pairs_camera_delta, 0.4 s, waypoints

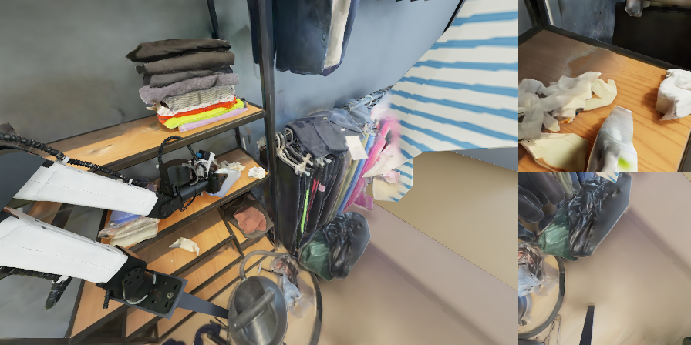R 532 -30 202, 19 33 92, 97 6 -23, 94. L -159 8 585, 45 -31 84, 89 23 -39, 51. Camera 768, -11 -74 -67

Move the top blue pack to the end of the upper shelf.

R: position x=+0 y=+0 z=+0 grip=+1 | L: position x=-1 y=+0 z=+0 rotation rx=+0.1 ry=+0.0 rz=+0.0 grip=-24
